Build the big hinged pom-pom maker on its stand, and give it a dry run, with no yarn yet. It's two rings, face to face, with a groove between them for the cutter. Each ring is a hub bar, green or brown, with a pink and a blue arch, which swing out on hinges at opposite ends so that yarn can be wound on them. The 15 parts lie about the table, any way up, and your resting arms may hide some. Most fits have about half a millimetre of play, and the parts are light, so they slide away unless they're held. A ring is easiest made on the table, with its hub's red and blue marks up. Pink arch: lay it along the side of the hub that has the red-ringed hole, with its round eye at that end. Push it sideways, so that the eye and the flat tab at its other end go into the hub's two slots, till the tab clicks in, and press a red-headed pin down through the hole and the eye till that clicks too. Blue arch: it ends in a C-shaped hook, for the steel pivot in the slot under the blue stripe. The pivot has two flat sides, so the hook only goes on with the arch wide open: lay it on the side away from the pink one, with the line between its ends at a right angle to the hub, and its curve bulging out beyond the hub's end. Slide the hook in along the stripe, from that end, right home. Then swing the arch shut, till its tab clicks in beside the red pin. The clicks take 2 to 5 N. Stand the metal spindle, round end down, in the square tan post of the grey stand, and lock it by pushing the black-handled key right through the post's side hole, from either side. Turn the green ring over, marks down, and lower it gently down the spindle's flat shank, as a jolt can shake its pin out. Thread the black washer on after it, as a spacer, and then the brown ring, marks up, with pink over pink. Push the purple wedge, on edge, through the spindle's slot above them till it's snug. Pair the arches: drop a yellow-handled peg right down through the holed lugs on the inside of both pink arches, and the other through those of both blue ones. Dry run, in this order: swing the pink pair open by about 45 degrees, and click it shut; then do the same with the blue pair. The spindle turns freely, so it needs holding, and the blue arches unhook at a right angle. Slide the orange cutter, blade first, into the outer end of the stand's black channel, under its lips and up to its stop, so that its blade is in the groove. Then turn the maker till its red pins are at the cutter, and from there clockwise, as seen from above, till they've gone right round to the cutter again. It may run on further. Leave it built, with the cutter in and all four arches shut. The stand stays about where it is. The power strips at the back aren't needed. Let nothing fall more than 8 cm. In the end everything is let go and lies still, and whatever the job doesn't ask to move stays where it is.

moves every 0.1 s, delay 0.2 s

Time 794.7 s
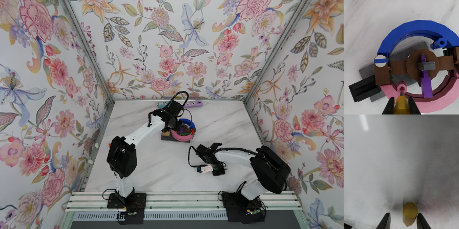C551 R574721325540592501495502600029 L509683382524588542587499451013

R496502505 L503495502502501498490
R497502505 L503495502
R497501505 L503495502502500498490
R497501504 L503495502502500498490
R497501504 L503495502
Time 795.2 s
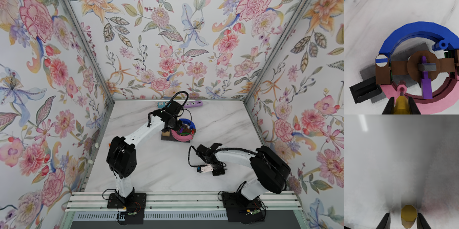C551 R573722325539592501495501600029 L508683382524587542587500451013

R497501504 L503495502
R497501504 L503495502
R497501504 L502495501
R497501504 L502495501
R498501503 L502496500
R498501502 L502495500
L501495500
L501495500
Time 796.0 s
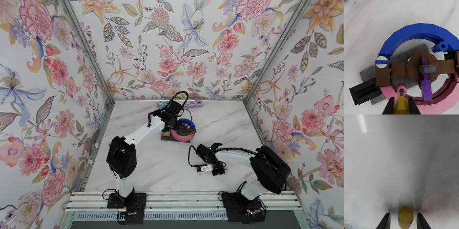C551 R573722326538592502494500600029 L509683383525587543587500451013

L501495500
R499500501499500500471 L501495500
R500500501499500500471 L501495500
R499500501500500500488 L501495500
R499499501500501500488 L501495500
